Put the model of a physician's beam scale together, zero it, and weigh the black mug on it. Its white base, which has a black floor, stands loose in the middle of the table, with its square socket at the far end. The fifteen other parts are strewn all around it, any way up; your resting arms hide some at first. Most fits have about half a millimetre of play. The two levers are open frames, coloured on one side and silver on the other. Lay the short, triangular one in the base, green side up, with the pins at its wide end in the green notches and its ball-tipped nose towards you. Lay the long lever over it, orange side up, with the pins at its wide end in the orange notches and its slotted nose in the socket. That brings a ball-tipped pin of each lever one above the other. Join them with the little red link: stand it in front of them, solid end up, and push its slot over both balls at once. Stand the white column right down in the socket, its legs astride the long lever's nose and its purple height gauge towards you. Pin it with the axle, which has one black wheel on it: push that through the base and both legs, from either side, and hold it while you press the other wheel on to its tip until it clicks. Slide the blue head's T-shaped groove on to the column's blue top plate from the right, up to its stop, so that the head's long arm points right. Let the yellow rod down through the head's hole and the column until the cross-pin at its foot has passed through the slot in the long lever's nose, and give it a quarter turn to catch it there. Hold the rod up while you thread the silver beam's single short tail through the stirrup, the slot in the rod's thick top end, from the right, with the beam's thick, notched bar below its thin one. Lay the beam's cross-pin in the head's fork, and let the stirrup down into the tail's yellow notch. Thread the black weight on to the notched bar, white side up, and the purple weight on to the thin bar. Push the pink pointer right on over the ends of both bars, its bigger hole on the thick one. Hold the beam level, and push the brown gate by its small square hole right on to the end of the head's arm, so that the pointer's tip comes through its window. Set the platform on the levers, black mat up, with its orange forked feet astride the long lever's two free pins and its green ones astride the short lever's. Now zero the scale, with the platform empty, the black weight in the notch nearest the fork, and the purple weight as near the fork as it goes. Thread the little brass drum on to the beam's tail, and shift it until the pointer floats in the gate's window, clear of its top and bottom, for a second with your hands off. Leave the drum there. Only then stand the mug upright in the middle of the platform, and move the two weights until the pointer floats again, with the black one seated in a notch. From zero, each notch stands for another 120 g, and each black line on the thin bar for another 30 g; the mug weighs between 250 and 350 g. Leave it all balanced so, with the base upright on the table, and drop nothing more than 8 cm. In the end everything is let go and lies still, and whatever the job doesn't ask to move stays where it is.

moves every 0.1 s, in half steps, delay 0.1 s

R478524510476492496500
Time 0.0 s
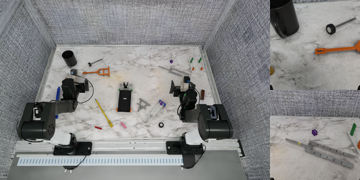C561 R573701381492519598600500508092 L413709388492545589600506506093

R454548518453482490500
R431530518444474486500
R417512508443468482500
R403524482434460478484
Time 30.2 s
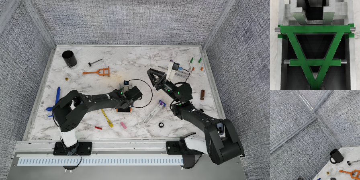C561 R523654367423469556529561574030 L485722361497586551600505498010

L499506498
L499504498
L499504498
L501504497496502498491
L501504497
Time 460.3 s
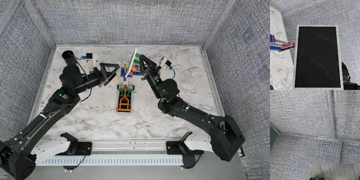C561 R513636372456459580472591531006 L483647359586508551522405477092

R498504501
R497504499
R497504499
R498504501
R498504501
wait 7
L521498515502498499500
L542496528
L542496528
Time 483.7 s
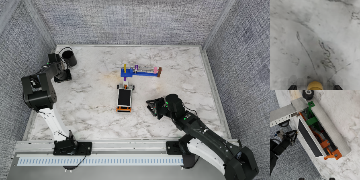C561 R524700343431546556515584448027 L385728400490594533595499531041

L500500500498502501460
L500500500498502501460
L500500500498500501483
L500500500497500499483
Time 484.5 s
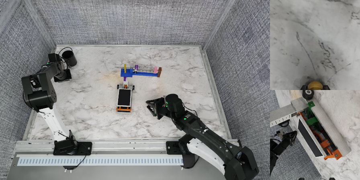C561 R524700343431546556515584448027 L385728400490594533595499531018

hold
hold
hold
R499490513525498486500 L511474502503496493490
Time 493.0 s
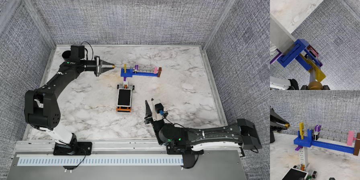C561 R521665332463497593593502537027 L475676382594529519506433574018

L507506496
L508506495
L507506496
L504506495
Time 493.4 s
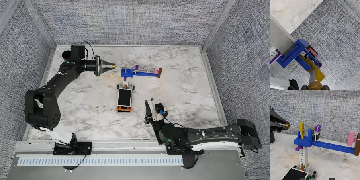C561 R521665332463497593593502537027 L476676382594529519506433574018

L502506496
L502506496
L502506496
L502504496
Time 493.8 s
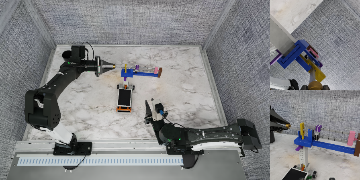C561 R521665332463497593593502537027 L476677382594529519506433574018

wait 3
L499500498
hold
hold
L496500498
L496500498
L496500498
L494500499
L494500499
L494500499
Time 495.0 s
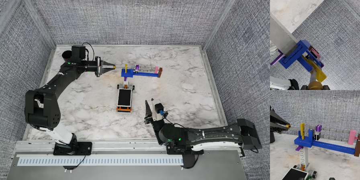C561 R521665332463497593593502537027 L476677382594530519506433574018

L494498499
L494498499
L496498498
L496498498
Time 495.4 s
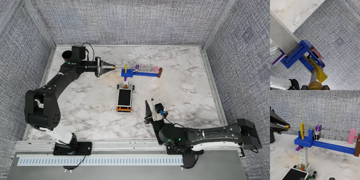C561 R521665332463497593593502537027 L476677381594530519506434574018

L496498498
hold
hold
hold
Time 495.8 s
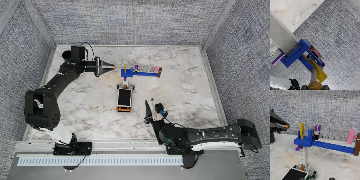C561 R521665332463497593593502537027 L475677381594530519506433574018

hold
hold
L497500499
hold
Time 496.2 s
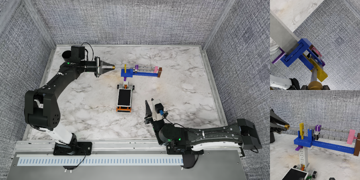C561 R521665332463497593593502537027 L475677381594529518506433574018

hold
L498500501
hold
L497500502
L496500500
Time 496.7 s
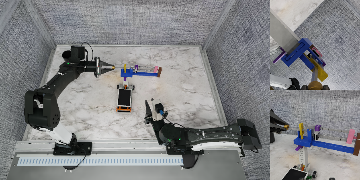C561 R521665332463497593593502537027 L475677381594529518507434574018

L496500500
L495500503
L495502503
L495502503
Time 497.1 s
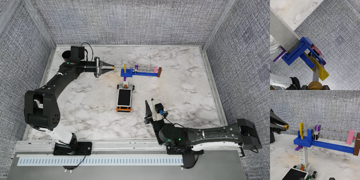C561 R521665332463497593593502537027 L475677380594529517507433574018

L495502503
L496502505
L496502505
L496502505
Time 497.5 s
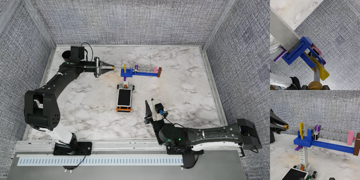C561 R521665332463497593593502537027 L475677380594529517507434574018

L496502505
L498502504
L498502504
hold
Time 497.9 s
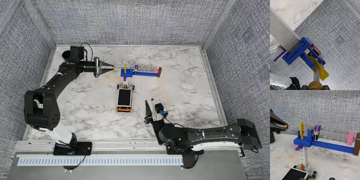C561 R521665332463497593593502537027 L474677381594529518507434574018

hold
L499500503
L500502504
L500502504
L502502503
L502500503
L502500503
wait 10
L504500502
L504500502
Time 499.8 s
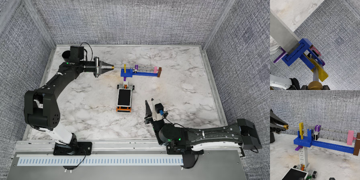C561 R521665332463497593593502537027 L474677381594529518506433574018

L504500502
hold
L506502501
L504502500
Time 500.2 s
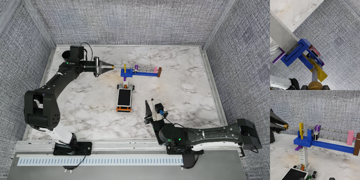C561 R521665332463497593593502537027 L474677381594529519506433574018

L506502498
L506502498
L508502497
L508504497
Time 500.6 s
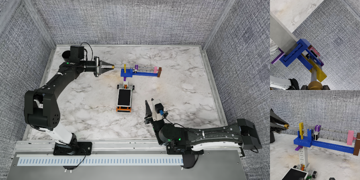C561 R521665332463497593593502537027 L475677382594529519506433574018

L508504497
L506504498
L505504497
L503504498
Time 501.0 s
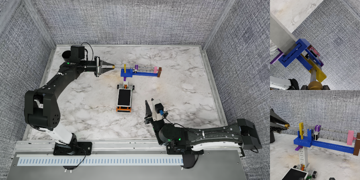C561 R521665332463497593593502537027 L475677382594529519506433574018

L505504497
L505504497
L503504498
L502504496
L502504496
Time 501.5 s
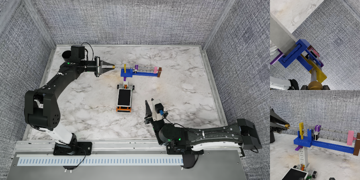C561 R521665332463497593593502537027 L475677382594529519506433574018

L502504496
L502504496
L502506496
L501506497
L497504499
L496504500
L494504499
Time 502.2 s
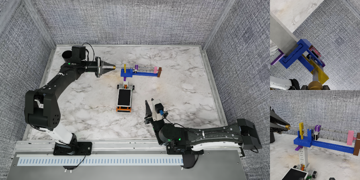C561 R521665332463497593593502537027 L476677381594529519506433574018

L494504499
hold
hold
hold
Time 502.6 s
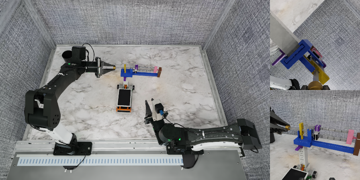C561 R521665332463497593593502537027 L476678381594529518506433574018

hold
hold
hold
L500500500
L500498500
hold
hold
hold
L501498502
L501500502501500497490
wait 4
L501502502
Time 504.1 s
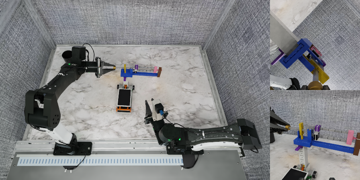C561 R521665332463497593593502537027 L476677381594528518506433574018

hold
hold
hold
L502500503
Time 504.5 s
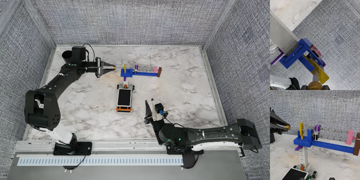C561 R521665332463497593593502537027 L477677381594528518506433574018

L502500503502500499490
hold
hold
hold
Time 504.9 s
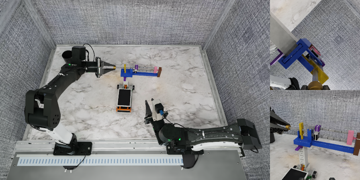C561 R521665332463497593593502537027 L477677381594527518505433574018

hold
L503502501
hold
L503502501502500499490
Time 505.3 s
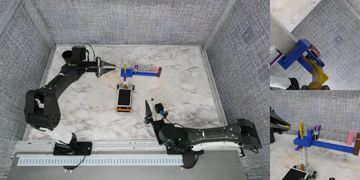C561 R521665332463497593593502537027 L477677381594527518505432574018

hold
hold
hold
hold
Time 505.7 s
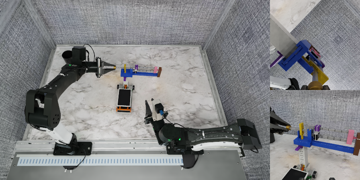C561 R521665332463497593593502537028 L477678382595527519505432573018

hold
L502498499
L502498499501500497490
hold
L500498500
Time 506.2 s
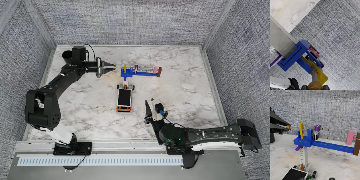C561 R521665332463497593593502537028 L477678382595526519504432573018

L503496501
L503496501
hold
hold
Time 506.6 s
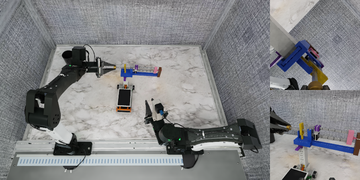C561 R521665332463497593593502537028 L477678382595526519504432573018

hold
L503500501502500499490
hold
hold
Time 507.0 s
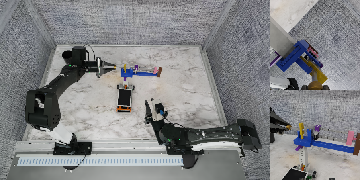C561 R521665332463497593593502537028 L477678382595525519503432573018

L506502498
L506502498
L509502499
L507502500
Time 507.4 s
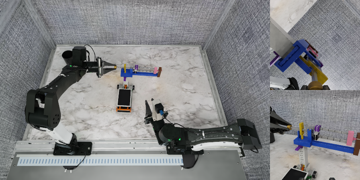C561 R521665332463497593593502537028 L478677382595525519503431573018

L507502500
L507504503
L508504502
L510504501
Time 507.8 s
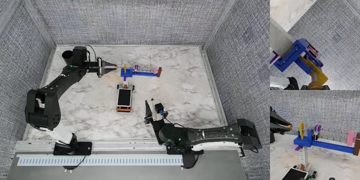C561 R521665332463497593593502537028 L478677382595524519503432573018

L512504500
L510502501
L508502502
L507502503
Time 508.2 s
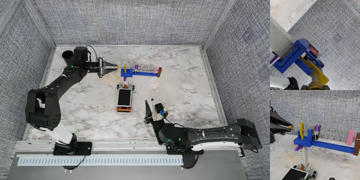C561 R521665332463497593593502537028 L480678381595524519503432573018

L507502503
L508502502
L508502502
L508502502
L506502501
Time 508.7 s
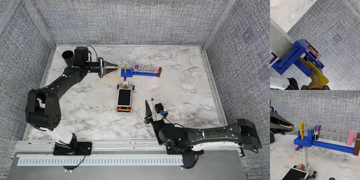C561 R521665332463497593593502537028 L480678382595525519503431573018

L506504501
L506504501
L506504501
L504502502
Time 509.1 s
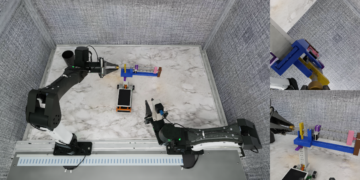C561 R521665332463497593593502537028 L481678381595525519503431573018

L504504502
L501502502
L501504502
hold
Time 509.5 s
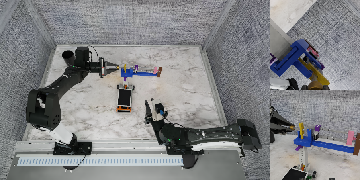C561 R521665332463497593593502537028 L481678381595525519503431572018

hold
hold
hold
L498504501
hold
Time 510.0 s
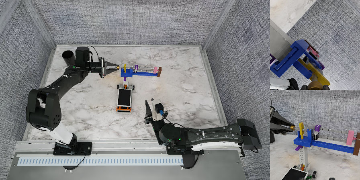C561 R521665332463497593593502537028 L482678382595525519503431572018

L500504500
hold
hold
hold
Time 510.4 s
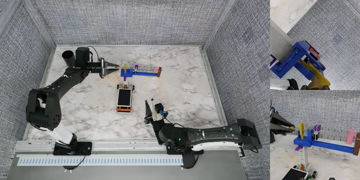C561 R521665332463497593593502537028 L481678381595525519503431573018

hold
hold
L500500500501500497509
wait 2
L500496500
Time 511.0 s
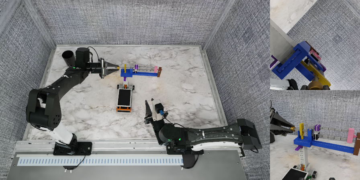C561 R521665332463497593593502537028 L481679382595524520503431573018

hold
L500496500500500500532
L500498500500500500532
L500498500500500500518
